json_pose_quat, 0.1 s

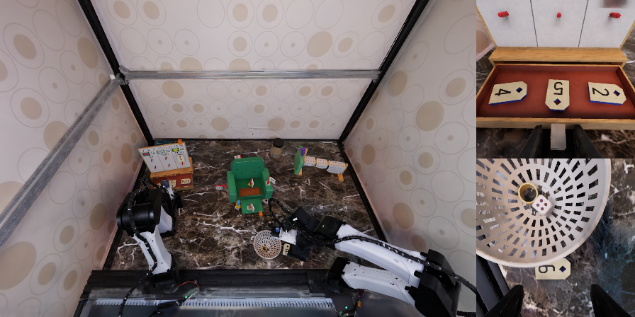R 118 -153 51, 8 24 -97, 96 -29 1, 67. L 375 376 21, 89 18 -41, 20 -98 1, 34. Camera -123 63 884, 64 -1 -77, -1 -100 1
{"right": {"position": [0.118, -0.153, 0.051], "rotation": [0.072, -0.796, -0.592, -0.105], "gripper": 0.067}, "left": {"position": [0.375, 0.376, 0.021], "rotation": [0.050, -0.835, -0.089, -0.541], "gripper": 0.034}}

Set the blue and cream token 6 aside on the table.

{"right": {"position": [0.118, -0.151, 0.045], "rotation": [0.073, -0.796, -0.592, -0.105], "gripper": 0.068}, "left": {"position": [0.375, 0.376, 0.020], "rotation": [0.052, -0.835, -0.088, -0.541]}}
